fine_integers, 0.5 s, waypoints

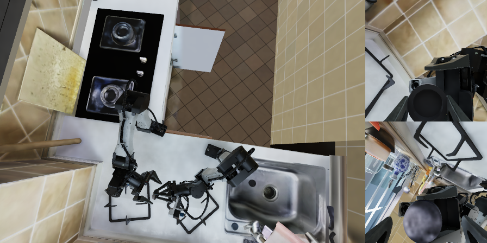R 280 -38 225, 24 89 -38, -86 1 -52, 90. L 285 -25 221, 50 -86 11, -52 -19 83, 47. Camera 53 3 1070, -14 -6 -99, -38 92 0
27990,-3840,22486,-16192,11553,4716,9036,28542,-2519,22094,15235,-351,8919,4745

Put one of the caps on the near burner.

28700,-4214,22216,-16195,11794,4224,9088,28511,-2546,22039,15169,-346,8886,404
